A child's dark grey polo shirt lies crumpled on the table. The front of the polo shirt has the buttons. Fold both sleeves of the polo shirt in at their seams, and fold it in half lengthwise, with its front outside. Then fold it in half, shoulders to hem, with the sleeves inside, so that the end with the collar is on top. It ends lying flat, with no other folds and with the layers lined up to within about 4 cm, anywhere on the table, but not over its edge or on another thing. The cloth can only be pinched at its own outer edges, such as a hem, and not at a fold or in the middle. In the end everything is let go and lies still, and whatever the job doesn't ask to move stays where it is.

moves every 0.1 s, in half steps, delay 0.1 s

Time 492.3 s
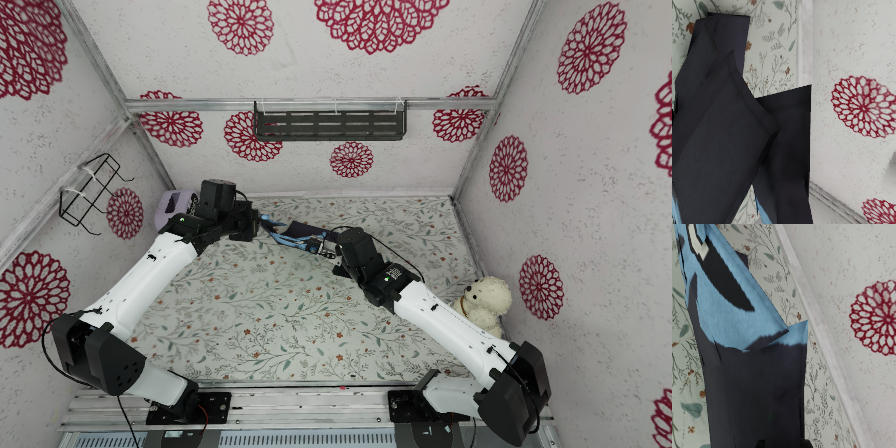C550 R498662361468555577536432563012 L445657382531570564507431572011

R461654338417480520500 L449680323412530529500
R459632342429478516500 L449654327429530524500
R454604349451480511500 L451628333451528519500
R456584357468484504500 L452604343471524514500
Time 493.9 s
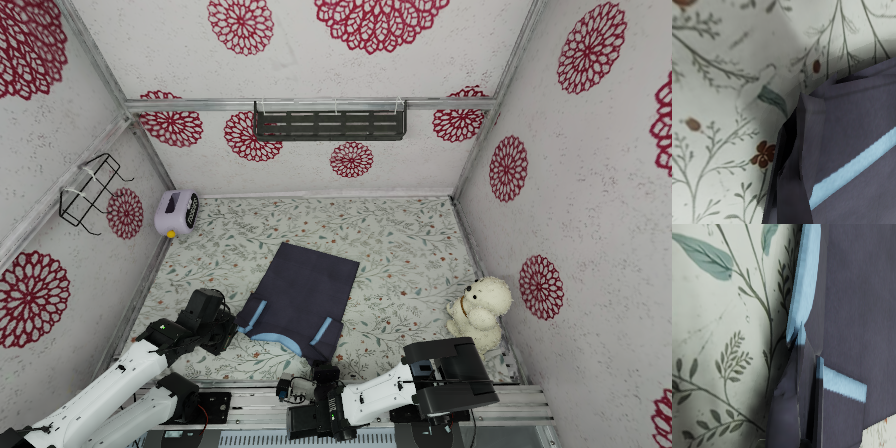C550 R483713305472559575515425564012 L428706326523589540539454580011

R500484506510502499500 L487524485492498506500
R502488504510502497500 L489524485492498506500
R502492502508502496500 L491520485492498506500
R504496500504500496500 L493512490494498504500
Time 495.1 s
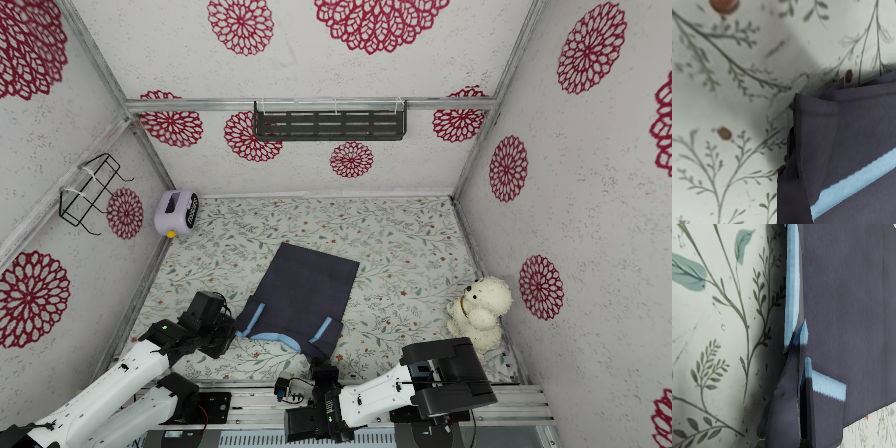C550 R483711306473555579516422560012 L426709324520591536539459582011

hold
hold
hold
hold
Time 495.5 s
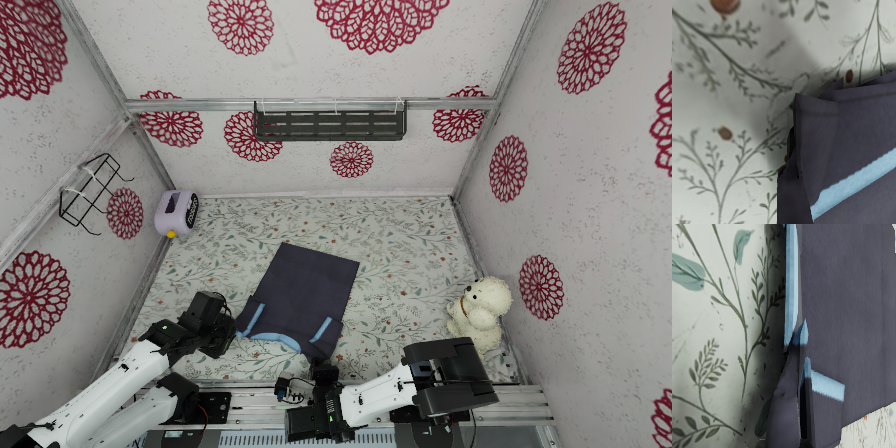C550 R483711306473555579516422560012 L426709324520591536539459582011

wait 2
R502486508500502504500 L503484510502498494500
R503470516502502508500 L507468518503498490500
R512434543503506514500 L517430547505492480500
R520406567505510520500 L530394574510488470500
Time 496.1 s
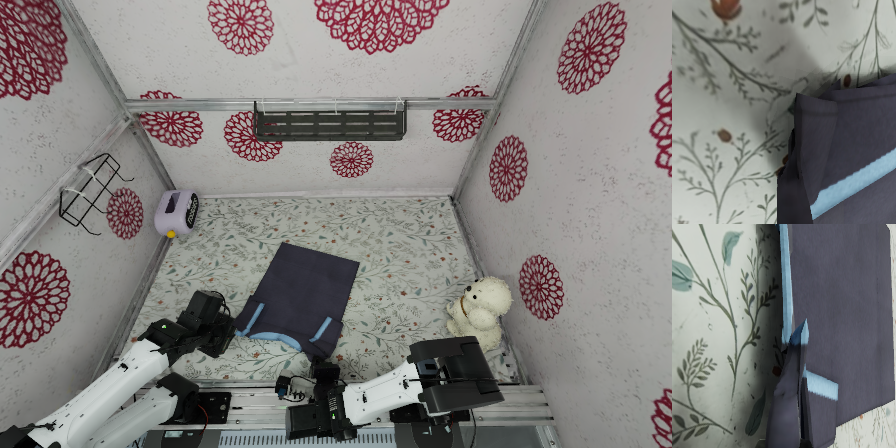C550 R483709307472555579517422560012 L426709325520591536537459583011

R529380596505516518500 L543366602516484467500
R532370610505514514500 L550356615520482467500
R532368618504510506500 L555350623522482471500
R526360620502504500500 L553346629525482473500
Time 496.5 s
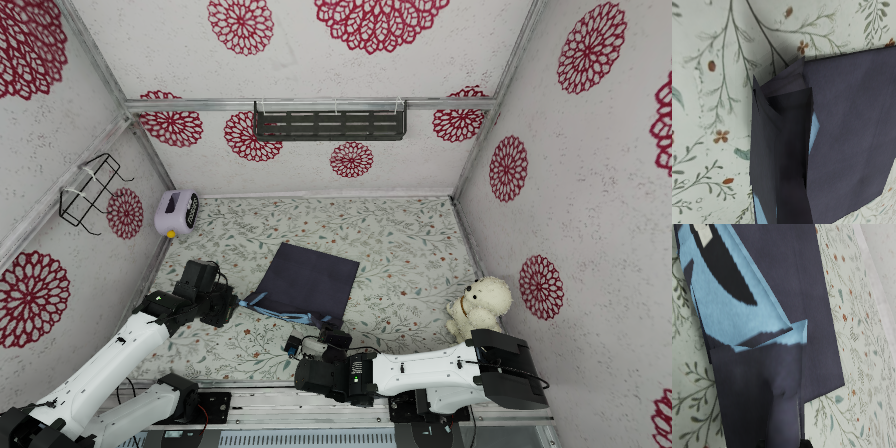C550 R489691322474549583534424555012 L430692339526586544525450583011

R520356619 L553340635531486476500
R518354619498488494500 L553338637533488480500
R518358617498482492500 L553338639535490482500
R516360615498480492500 L551338639537490484500
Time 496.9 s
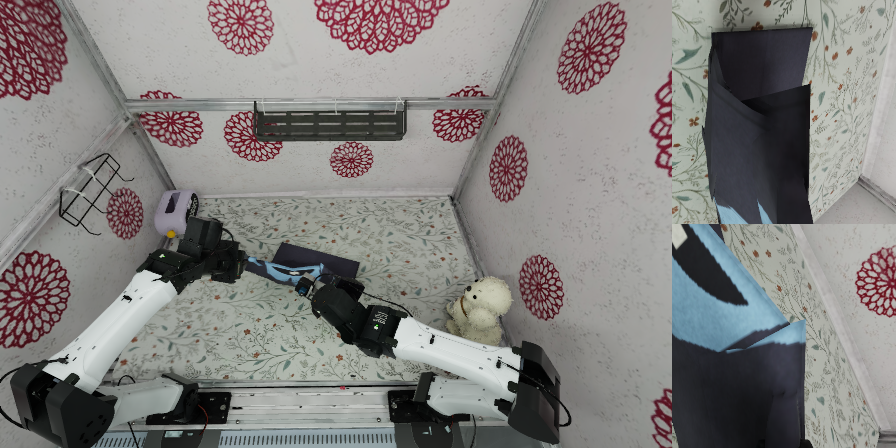C550 R498665347482546587542424549012 L439666363531576557511437577011

R506366604503480490500 L543340627537492486500
R501374598505480488500 L540342618537492488500
R496378580509484488500 L531348596535492488500
R496376568515486489500 L526356578533492488500
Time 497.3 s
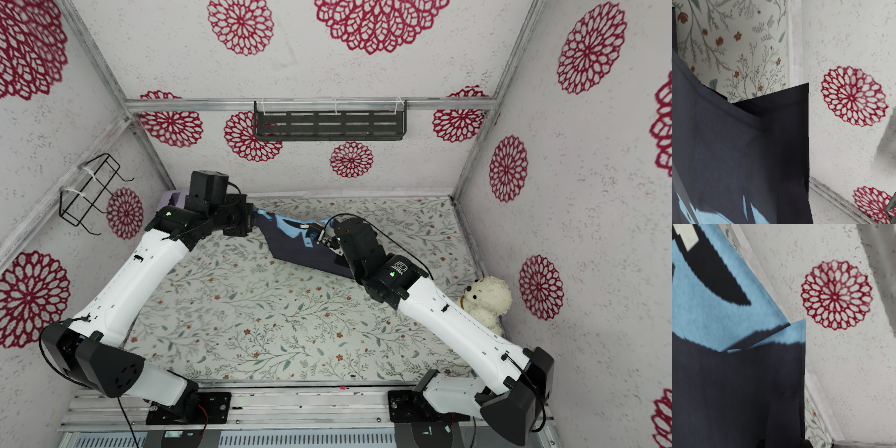C550 R504641366483544588540421547012 L446642384533562571504424565011

R493380548519490489500 L519368553529492490500
R494384538521494489500 L514372539529492490500
R489394517519496491500 L507384516527492491500
R488400505519498491500 L500394502527492491500
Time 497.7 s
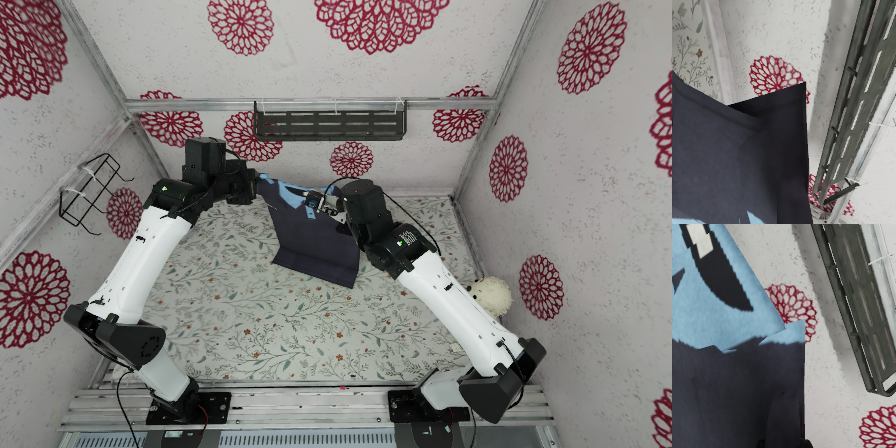C550 R504622374482536592535415540012 L449621393533549581497415553011

R488410493519502491500 L497404490525494491500
R489414487518504493500 L495406484525494491500
R483422479518504493500 L493410478523494491500
R483426475516504495500 L492410470523494491500
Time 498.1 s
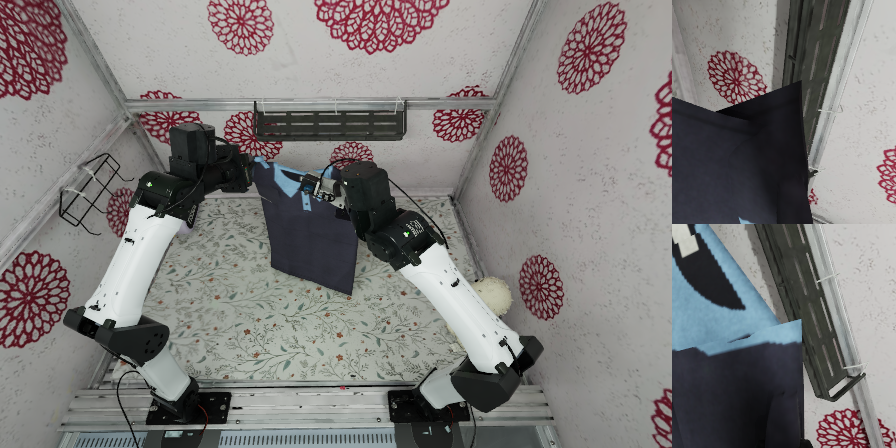C550 R504607372484528595532410532012 L448608391531539586493410544011

R483432475514504495500 L490416467523496491500
R485436475514506497500 L488420467522496493500
R487446481512506497500 L488420465522496493500
R489454485510506497500 L488414463525496491500
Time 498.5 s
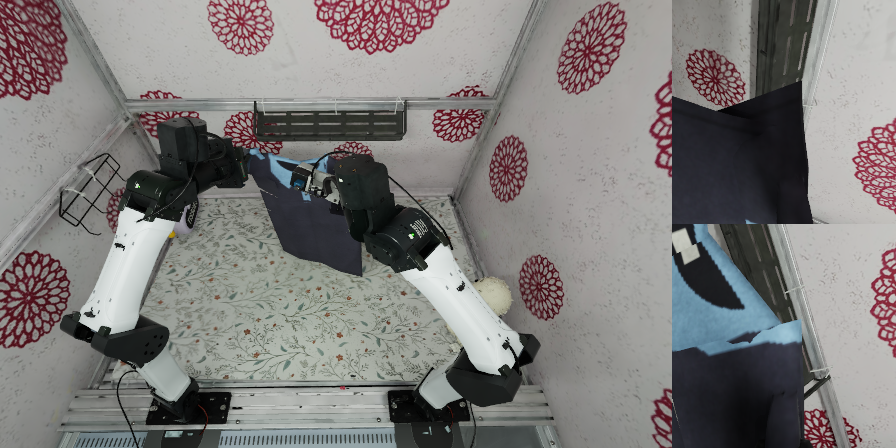C550 R502597367486521597529408525012 L448601389530534589490408539011

R490464493508504498500 L488420467523498491500
R490472497508502500500 L488430471521498491500
R490482499 L491442479516500493500
R488486501 L493452484514500495500
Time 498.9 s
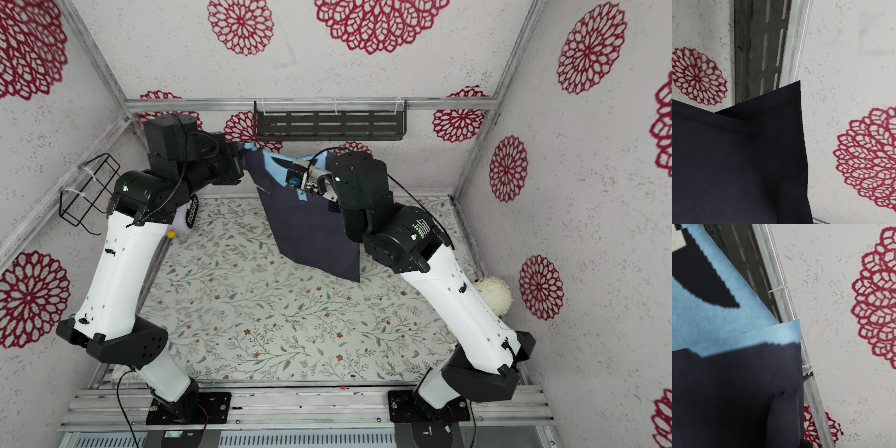C550 R502593365488519598528406521012 L447596386529530591489407534011

R488486503 L495456486514500495500
R488486503 L499462490512500495500
R488486503 L499464490512500495500
R488486503 L499464490512502495500
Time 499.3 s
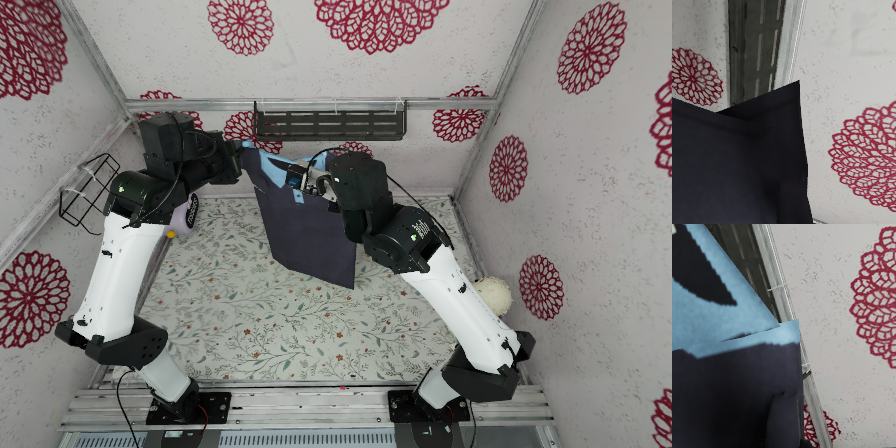C550 R502593365489518598527406521012 L446594385529529591488406533011

R490488503 L499464490512502495500
R492490504 L498466492512502495500
R494490502 L500472492510502497500
R496490502 L500482496506502498500
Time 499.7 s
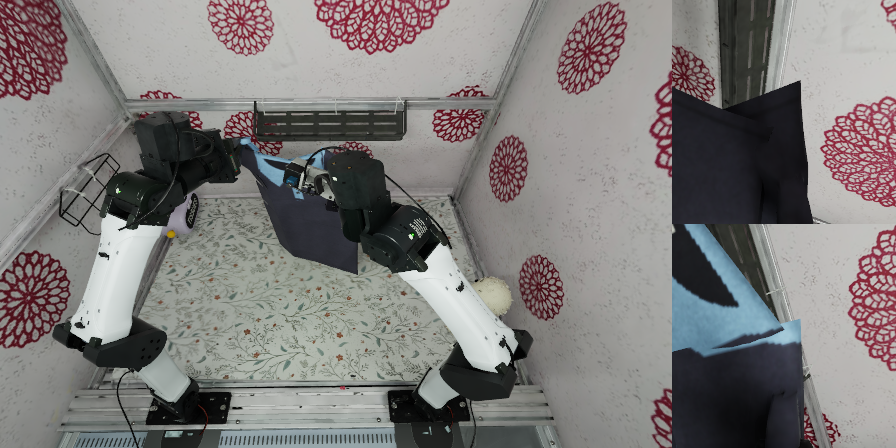C550 R501592365488518598527406520012 L446591384529525592487405530011

R498494500 L502494500
L504502502
L504506504
L504508504
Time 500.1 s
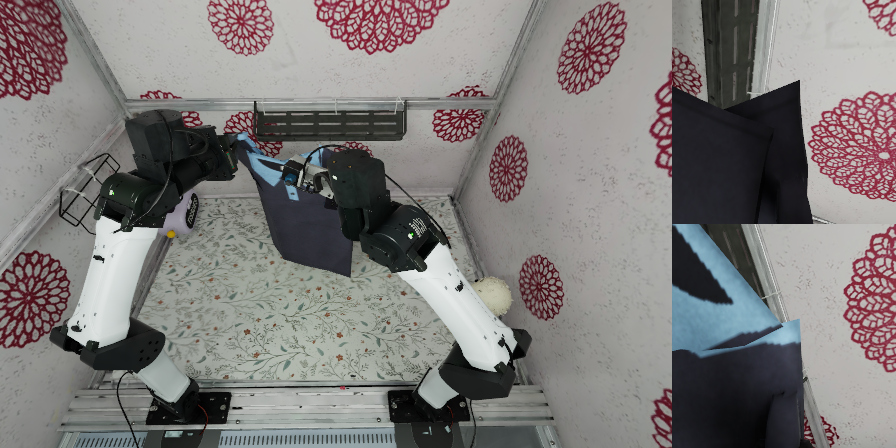C550 R500591366488516598529406519012 L445588383529522593486405527011

L504508506
L504510506
L504512506
L504514506
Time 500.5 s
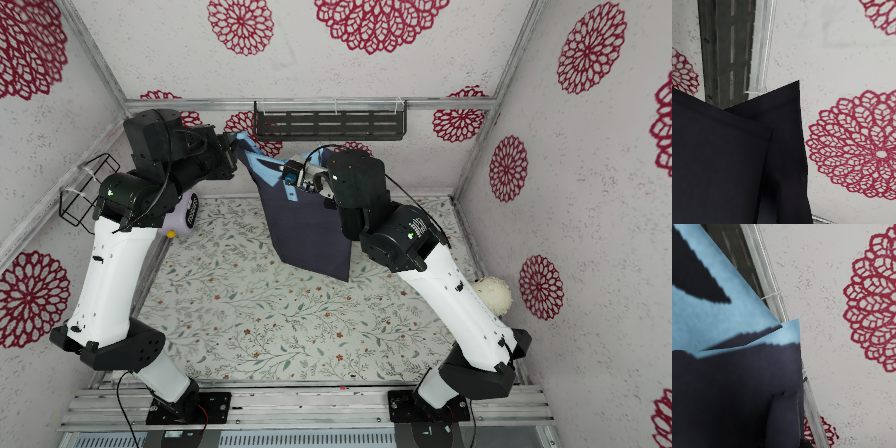C550 R500591366488516598529406519012 L445588383529521593486405526011

L504512506
L502510504
L502508502
L500504498
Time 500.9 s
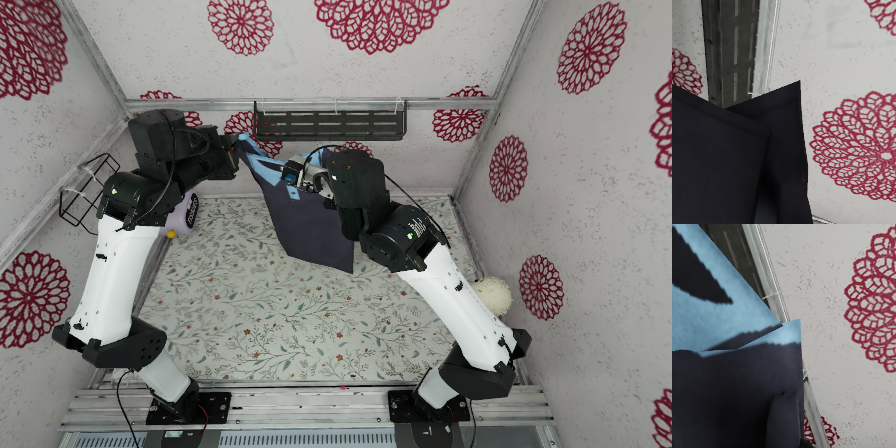C550 R500591366488516598529406519012 L446589384529522593486405527011

hold
hold
hold
hold
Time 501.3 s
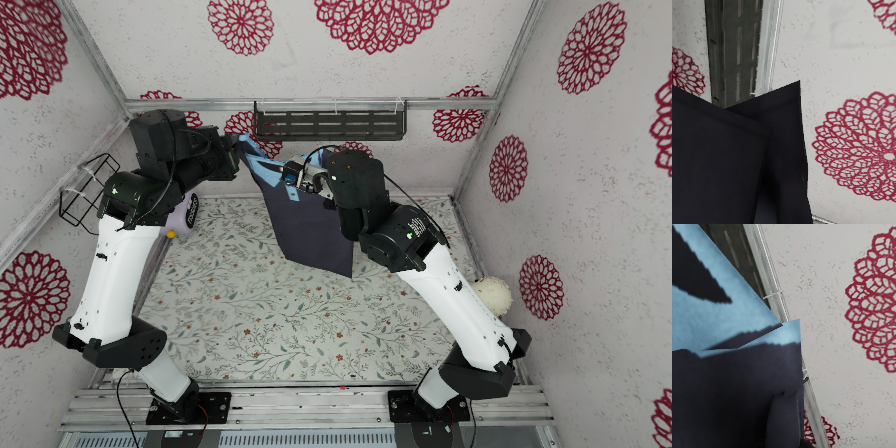C550 R500591366488516598528406519012 L446589384530523593487405528011

hold
hold
hold
hold
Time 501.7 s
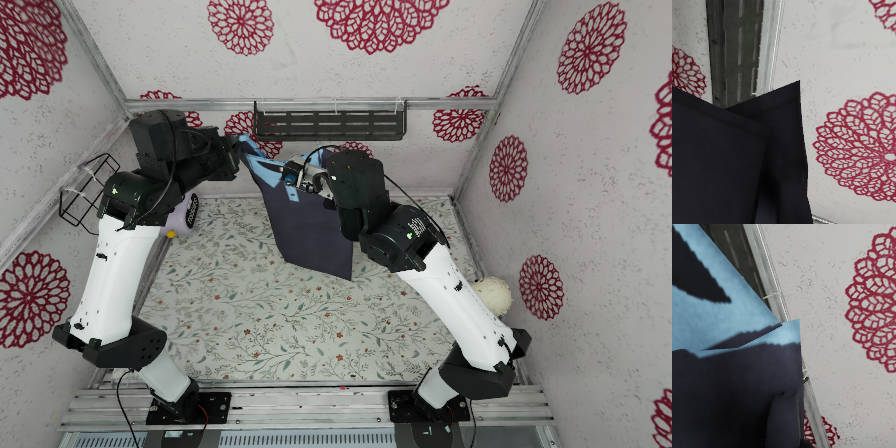C550 R500591366488516598528406519012 L446590384530523593487405528011

hold
hold
hold
hold
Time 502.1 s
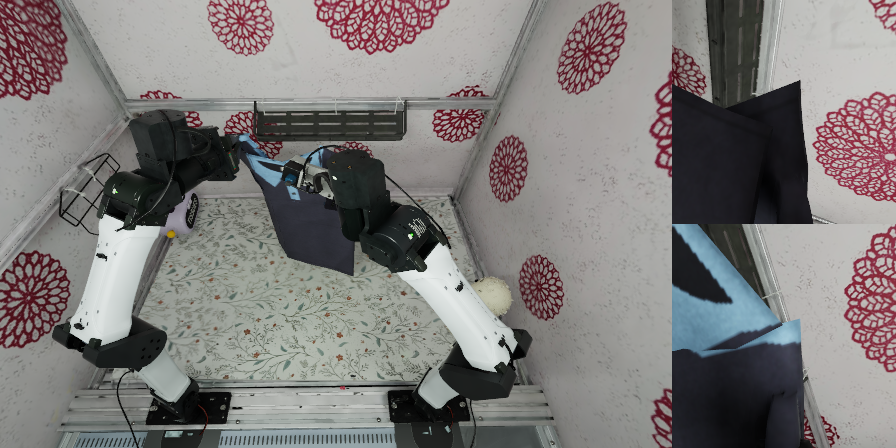C550 R500591366488516598529406519012 L446590384530523593487405528011

hold
hold
hold
hold
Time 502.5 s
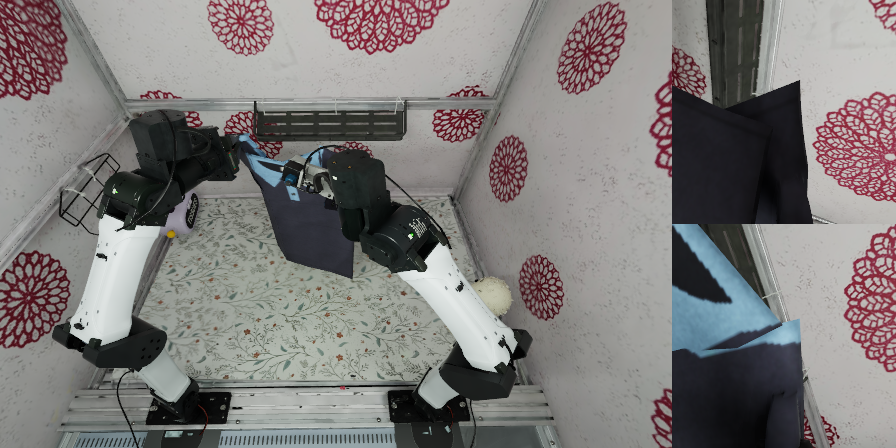C550 R500591366488516598529406519012 L446590384530523593487405528011

hold
hold
hold
hold
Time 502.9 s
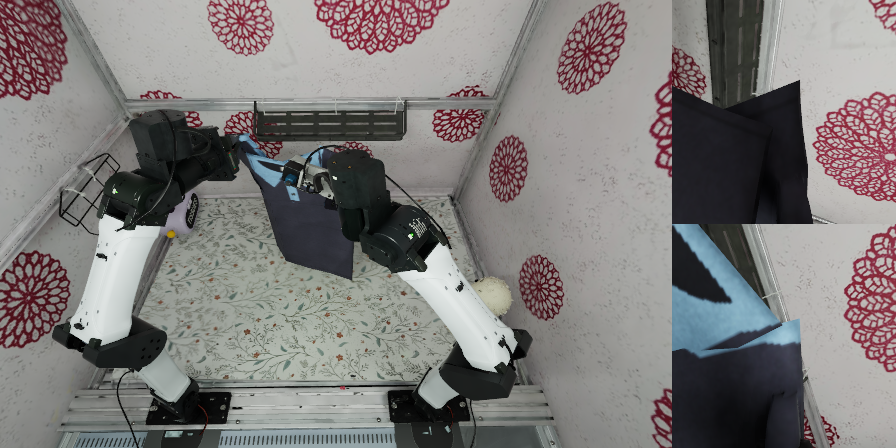C550 R500591366488516598529406519012 L446590384530523593487405528011

hold
hold
hold
hold
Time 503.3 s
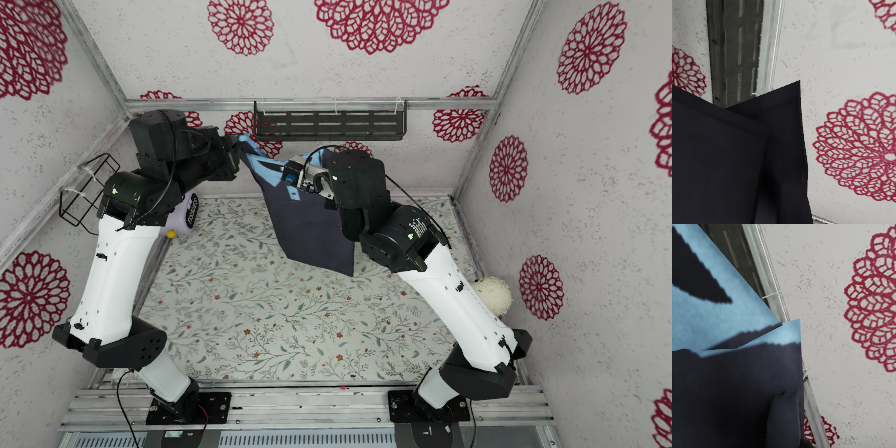C550 R500591366488516598529406519012 L446590384530523593487405528011

hold
hold
hold
hold
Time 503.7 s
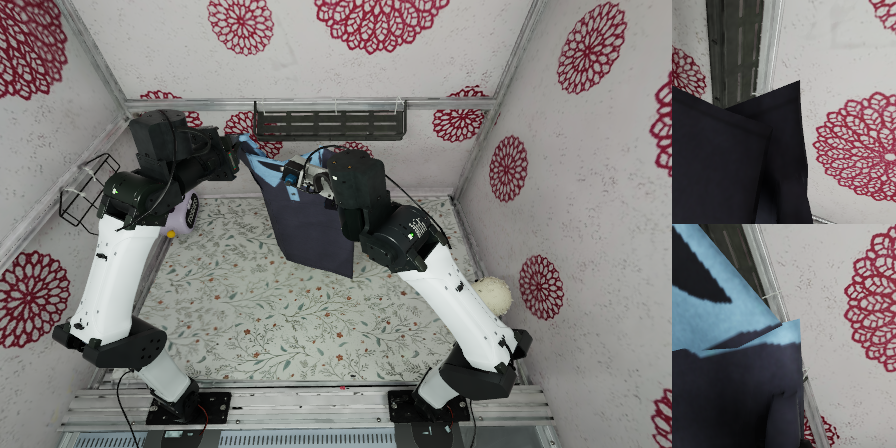C550 R500591366488516598529406519012 L446590384530523593487405528011

hold
hold
hold
hold
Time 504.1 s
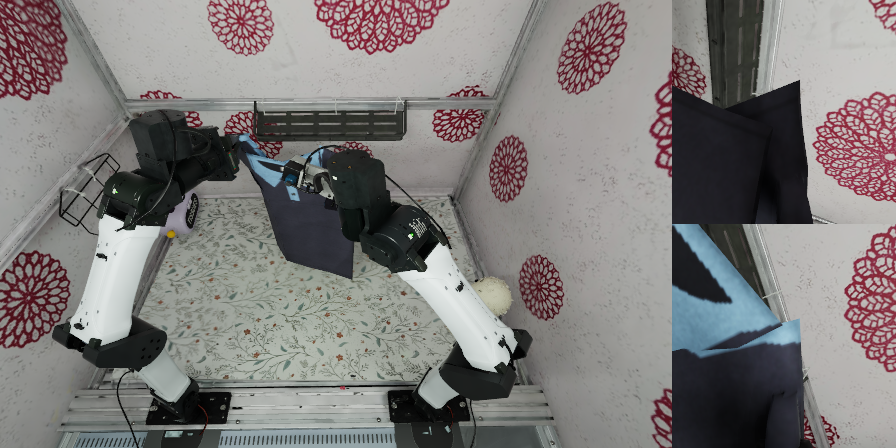C550 R500591366488516598529406519012 L446590384530523593487405528011

hold
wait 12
R508502528504502498500 L510502529506498498500
R519504555508502496500 L519506557510496497500
R539512622518506493500 L541516626525492491500
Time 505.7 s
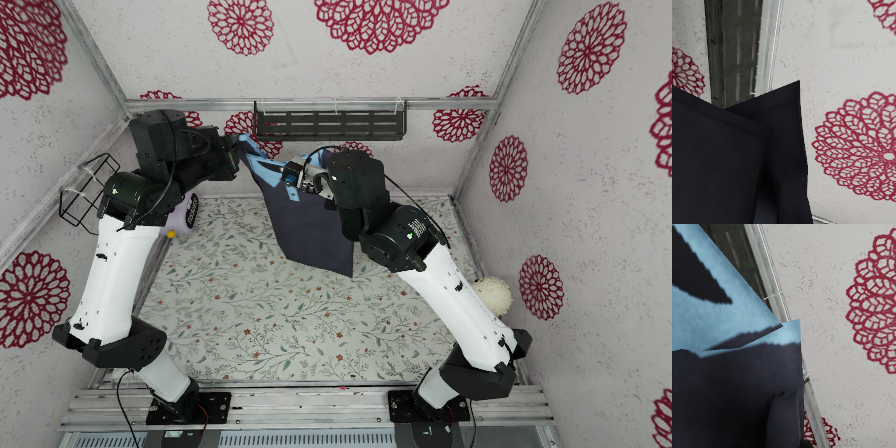C550 R500591366487517598528406520012 L446589384530523593487405528011

R555510673530506494500 L562524688539490486500
R554506691544504492500 L572538722547486485500
R536504692553498489500 L572540722551484483500
R505508634555496487500 L544528651545488486500
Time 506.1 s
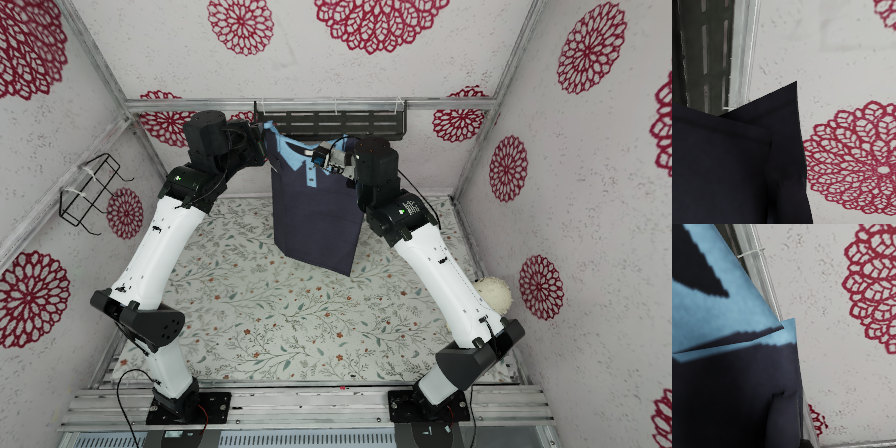C550 R515600393499510600524403510012 L456598410528510596482403515011

R488502577555494489500 L518504579539490486500
R474530501548494493500 L486516497531494490500
R472552456542496498500 L475548453523496491500
R467598406526496505500 L459604406508498496500
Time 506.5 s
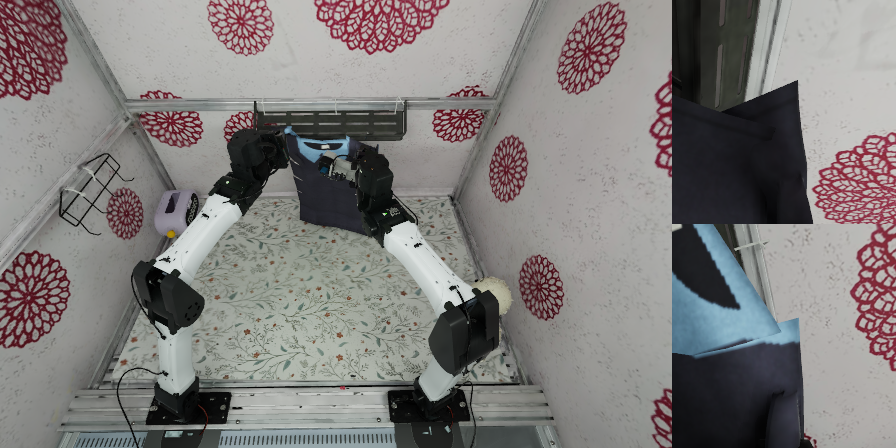C550 R515613408498497600516401497012 L462611426526501597479402507011

R461610374515496513500 L452616381506500496500
R461590342499496522500 L444598353494504500500
R459568328482496529500 L441576339482508503500
R461538324464496536500 L443542331466514506500
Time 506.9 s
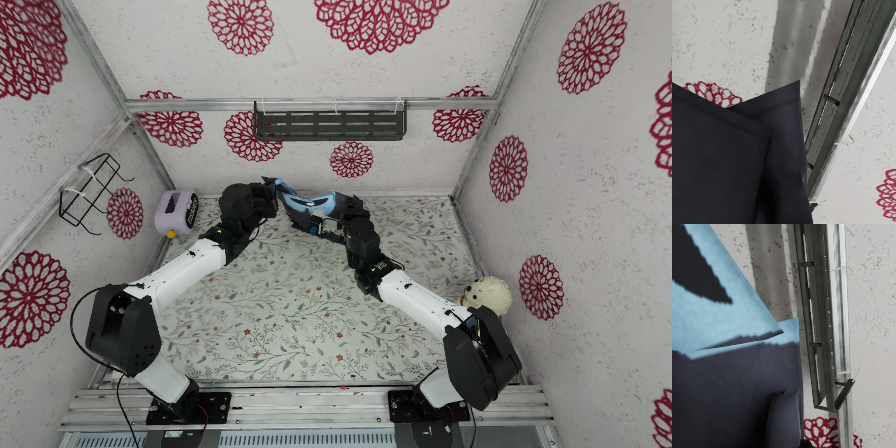C550 R507642390491501600512401502012 L454640407525513596484403517010

R467538326446498537500 L445536327449518511500
R475578340426498530500 L453576335427520520500
R476614352413496523500 L455634341408522527500
R481648365407496517500 L454686353394522534500
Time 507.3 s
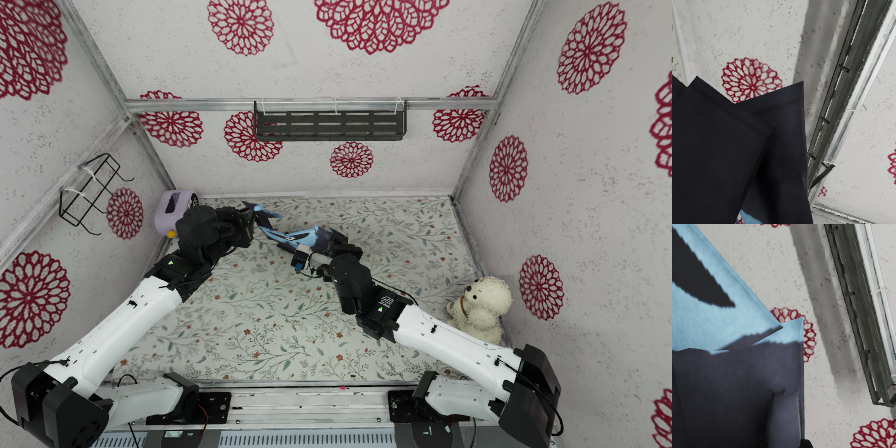C550 R494646356476521595531409528012 L444640376533530590491407535010

R487666367405494517500 L454700355390524534500
R489668373405490519500 L458692358396526534500
R485664377407488521500 L460678360402528533500
R482662385417484518500 L465670368414528531500
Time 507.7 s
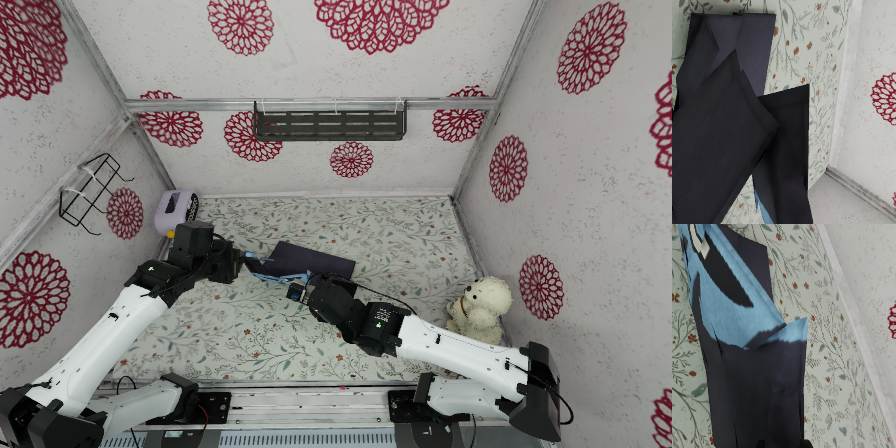C550 R490668337467557575535433566012 L437665357532572562509433573010

R476654389427480514500 L465674374422530530500
R470634396456482504500 L464662380453524523500
R461608402482484499500 L464640388481520517500
R457588412517492489500 L467610400503514512500
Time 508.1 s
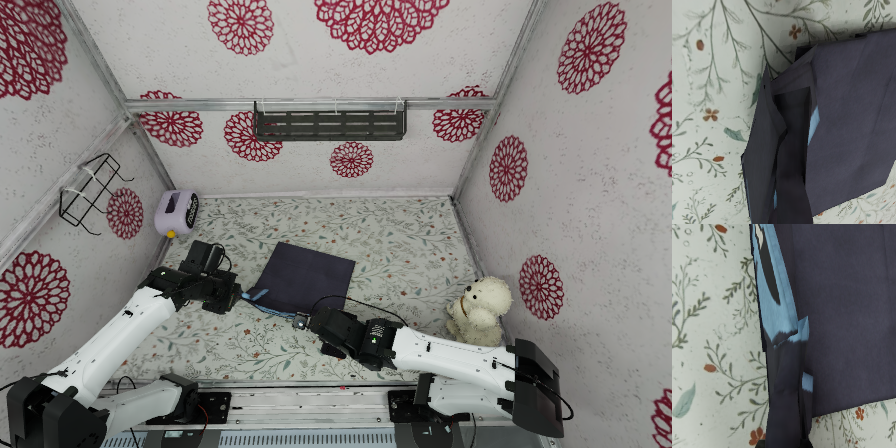C550 R489692319460577549528459587012 L431690339527591532527461588010

R466578428541502482500 L474582420520512509500
R476564455561510479500 L481568445511510515500
R485552475571516482500 L478570457497508524500
R494530500567518490500 L479556475489504525500
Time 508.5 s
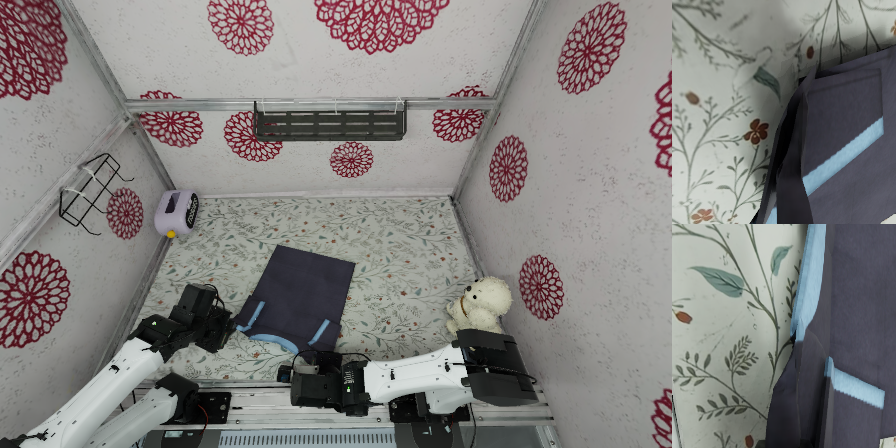C550 R483707304464576554514448584012 L428702326528589537533455583010

R497512510560518495500 L477550479487500523500
R495486518542514504500 L479534485489498517500
R493476516528510508500 L483524489491498514500
R497476514518508505500 L483520489491496512500
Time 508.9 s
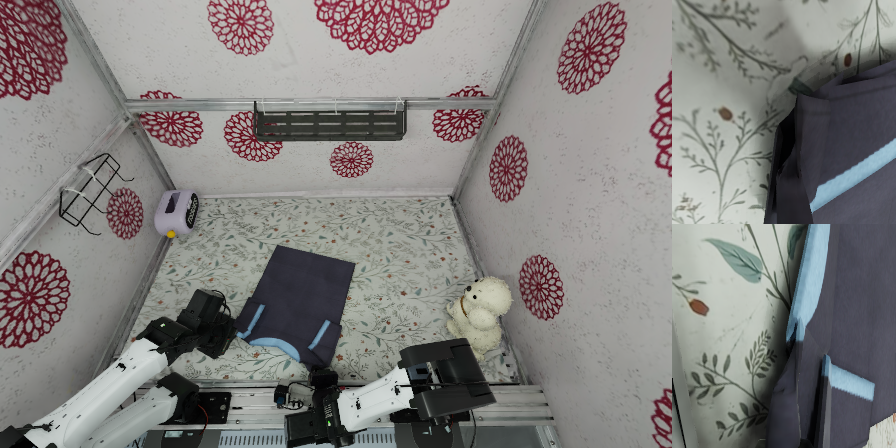C550 R483714302472561574512426566012 L427707323522592534540460583010

R497482510514506503500 L485518489491496512500
R500484508512504501500 L485518489491498510500
R502488506512502497500 L485518489491496510500
R504494504510502497500 L487516489494496508500
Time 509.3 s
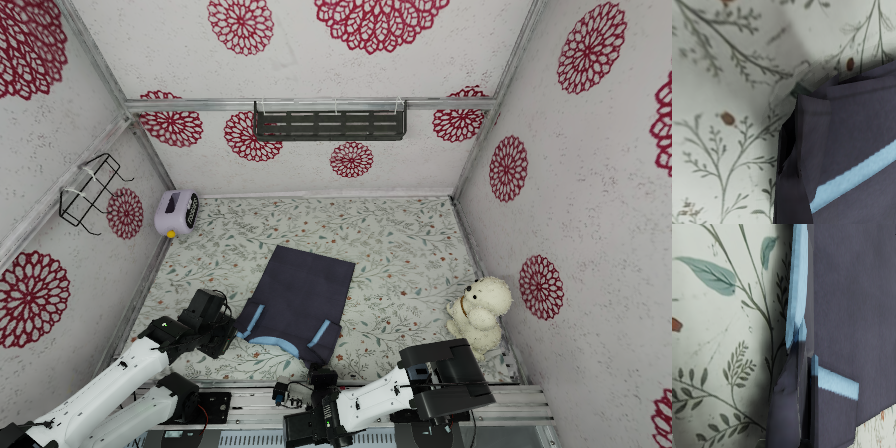C550 R482712303472558576517424563012 L427708323521592533540461583010

R504498502506500496500 L491512489494498506500
R504500502 L492508492496498504500
L494504494
L496502496
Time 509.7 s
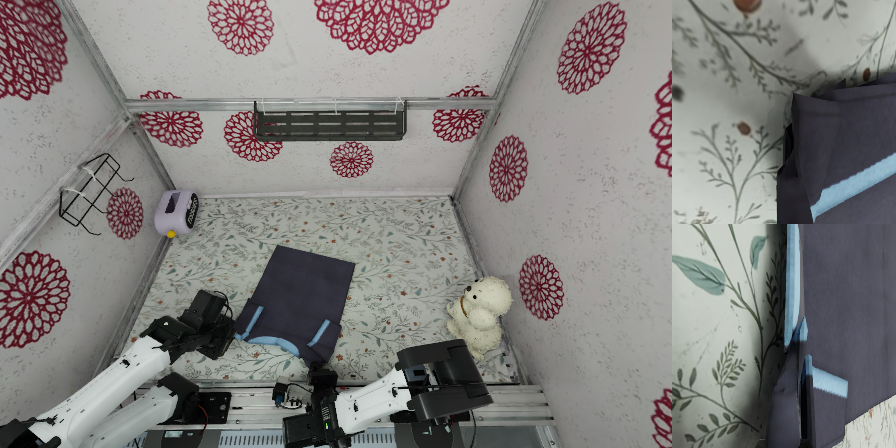C550 R482711303473555579516422560012 L426710323517593532541464584010

L498502496
hold
hold
hold
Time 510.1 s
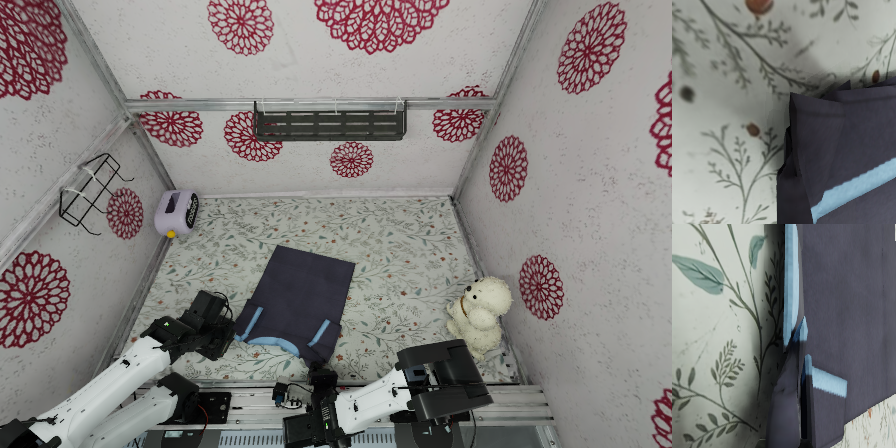C550 R482711304473555579516422560012 L425710322517594530541465584010

hold
hold
R500498500 L502498500500500500527
R500494500 L502500500500500500527
R500490500 L500494500500500500515
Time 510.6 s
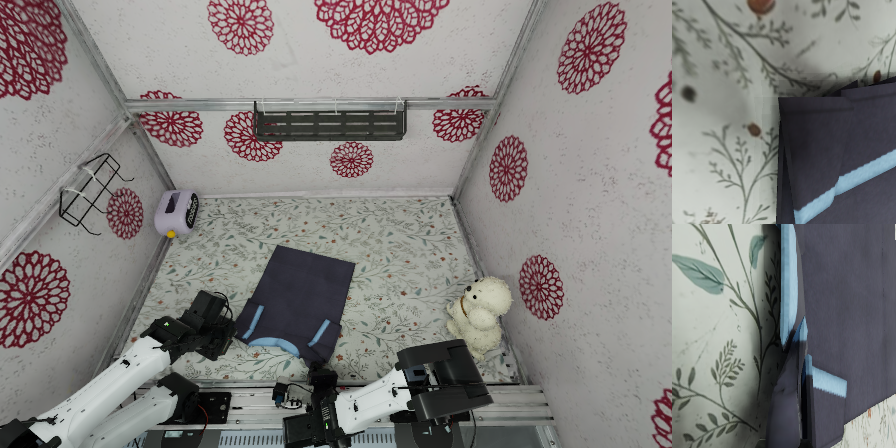C550 R482711304473555579516421560012 L425710322517594530540465585029

R500484500 L500490500
R498482498498500500526 L495460490
R496480498498500502526 L491428483
R501468478498500504515 L496400506504510502500
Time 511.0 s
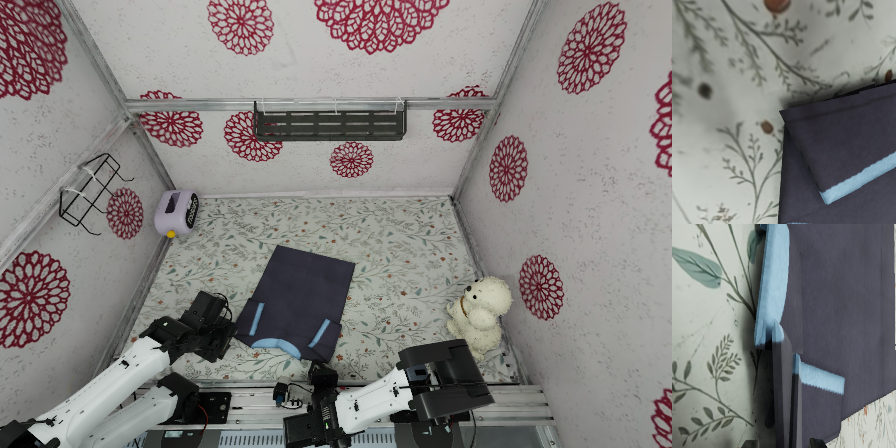C550 R483710304474555579514421560029 L425709320516594529541467585036

R510458460 L501394526504522508500
R520434461494508508500 L512428575499546522500
R531418476491518512500 L524460615498568532500
R548424543477544521500 L534484650500584534500
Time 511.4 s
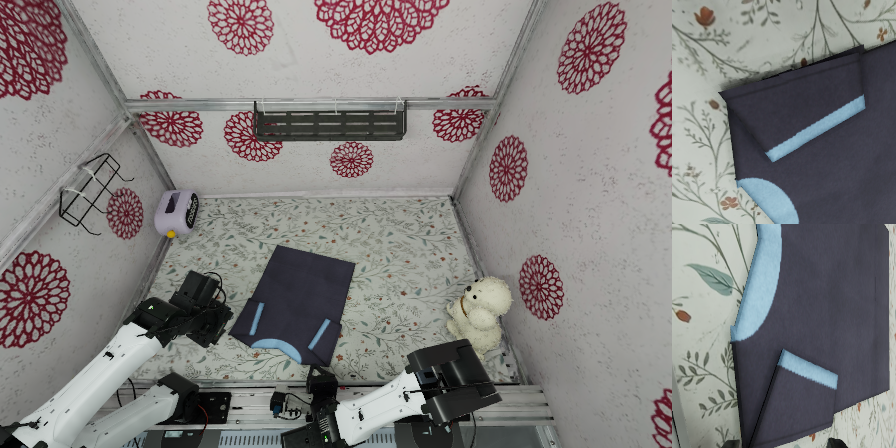C550 R482706298471556578513422561037 L425694325516594531547465581036

R559442595465562526500 L541490670508596532500
R567468640454580534500 L544490683515602527500
R562486648448584537500 L546494687517604525500
R549502639444582543500 L542510685513604527500
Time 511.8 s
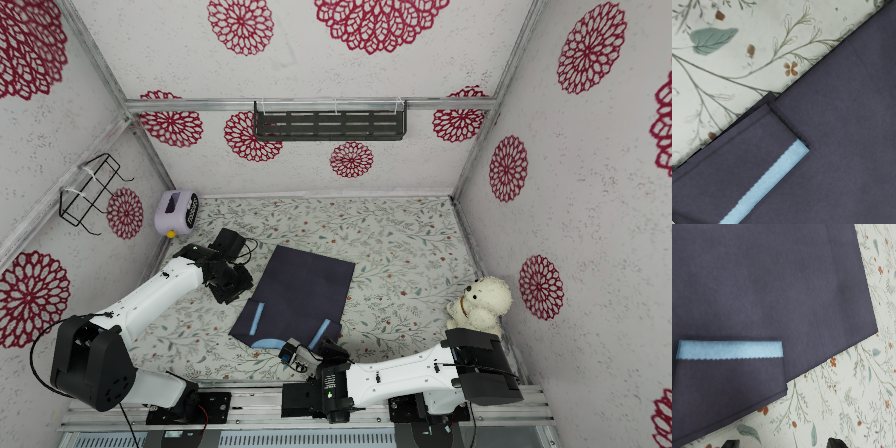C550 R491693315490563577548435559037 L432696352508598519584483552036

R537512634443580547500 L538522678509604527500
R529522632443580551500 L535532672507602526500
R523536631443578551500 L531540664503600526500
R521548631445580551500 L521538627499586524500
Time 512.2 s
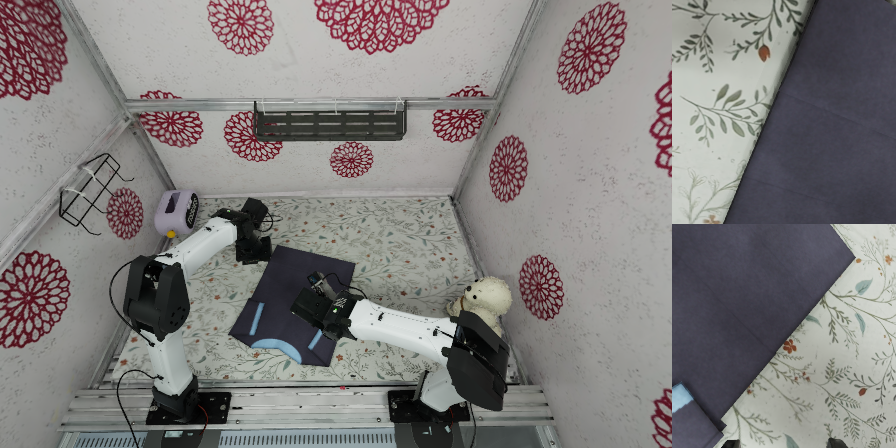C550 R501693342510580560584462538037 L440701382506598519600493507036

R519552629447582551500 L513534595497570520500
R517558625449582549500 L500518542495546514500
R517560621449584547500 L493506514496528508500
R511552585458566538500 L490500499496516504500
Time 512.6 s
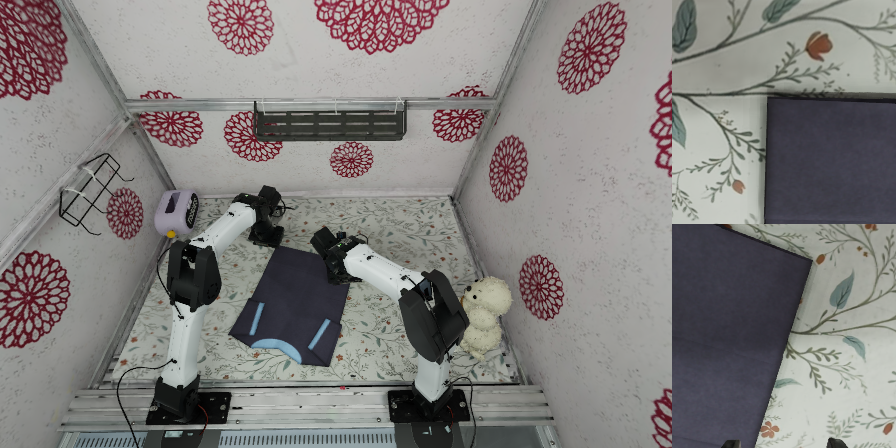C550 R507701368513593534599486500037 L444706397503598518597501476036

R503540548466550530500 L492498502498510502500
R496522504475528521500 L495498510
R487510487483514515500 L497498512
R489506485487508511500 L497500510
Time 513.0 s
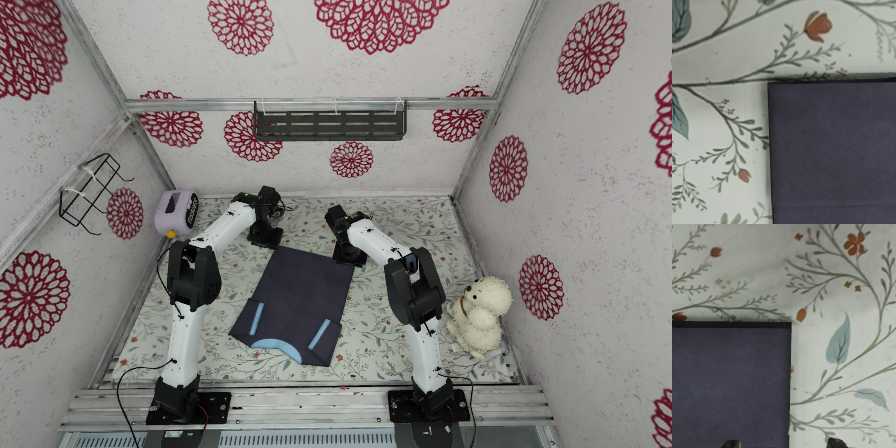C550 R510706380508598519597497475037 L443706396502599516596502471036

R491506487492504508500 L498506506
R490506491494504508500 L500508502
R490506495494502506500 L504506500
R494504498496502506500
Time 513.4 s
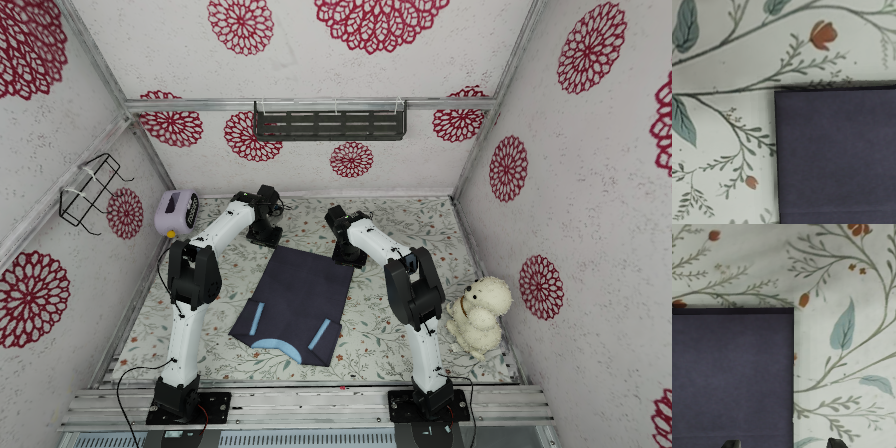C550 R510706378506598517596498474037 L442706397502599516595503470036

R494504498 L504498500
R498504498
L504498500
L504498500
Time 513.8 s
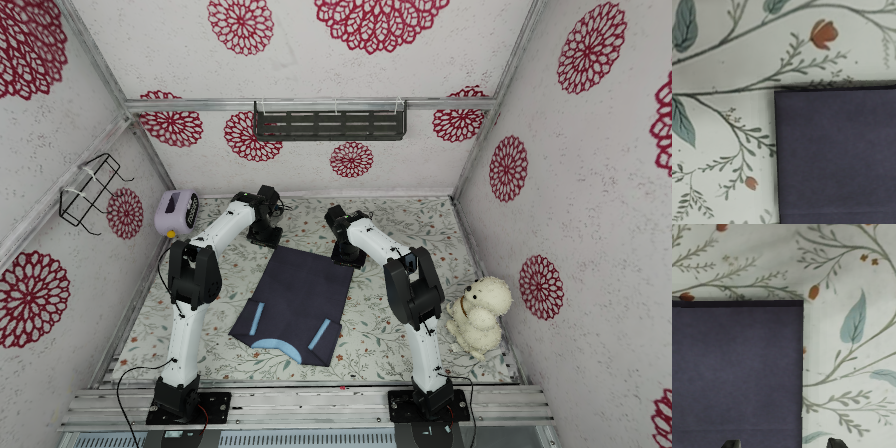C550 R509707378504599515596500473037 L442707397502599516595503470036

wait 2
R500522504 L504518504
R500540506 L506536504
R500552506 L508552506
R500548506 L506558500
R499536510 L504554502
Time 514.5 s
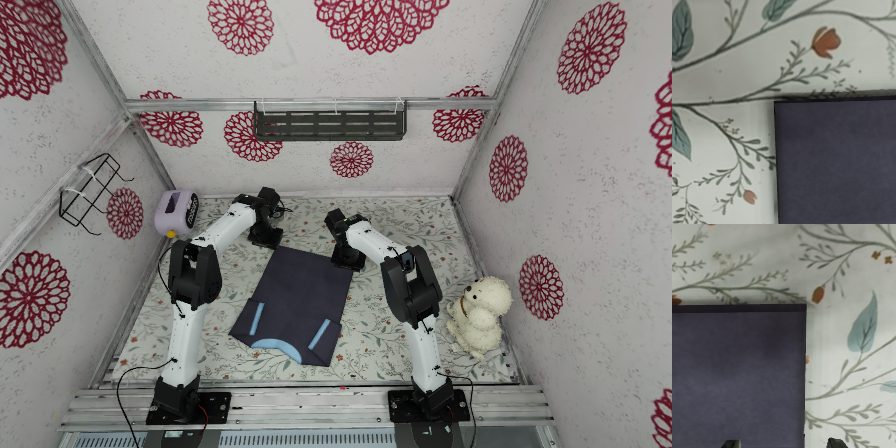C550 R509712378505599513596499473037 L442710398502599517595503470036

R499528510 L502548504
R499528510 L504544504
R502530506 L504544502
R504530506 L502544500
